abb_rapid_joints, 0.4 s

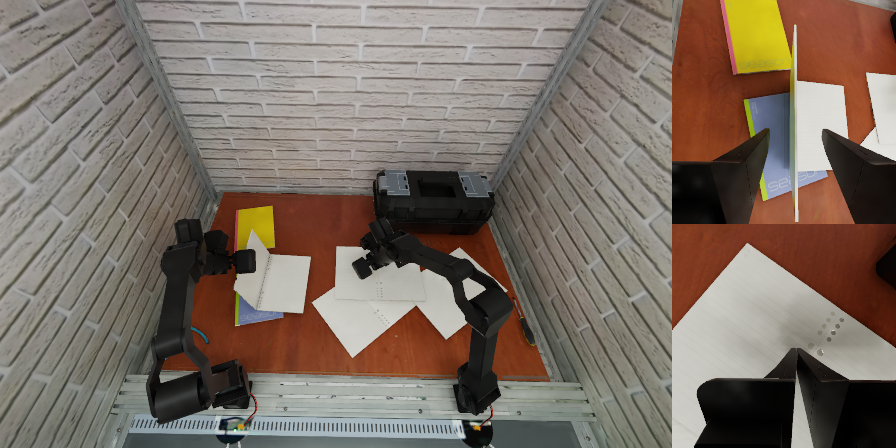R joints 31 112 77 -28 2 -5, 400 -76 50, 40 20 -90, 56 -83 6, 0. L joints 18 73 61 -51 22 12, 305 337 174, 52 -22 -83, -4 -97 23, 48. Camera -122 52 890, 63 0 -78, 1 -100 1
T_ROB_R: MoveAbsJ [30.5,112.4,76.8,-28.1,1.7,-4.8], vmax, fine, tool0;
T_ROB_R: g_MoveTo 0.0;
T_ROB_L: MoveAbsJ [18.1,73.4,61.5,-50.9,21.8,11.7], vmax, fine, tool0;
T_ROB_L: g_MoveTo 47.8;

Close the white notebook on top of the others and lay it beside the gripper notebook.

T_ROB_R: MoveAbsJ [30.2,112.0,76.5,-29.1,2.0,-4.6], vmax, fine, tool0;
T_ROB_L: MoveAbsJ [18.4,73.7,62.9,-52.1,22.0,12.1], vmax, fine, tool0;
T_ROB_L: g_MoveTo 47.6;
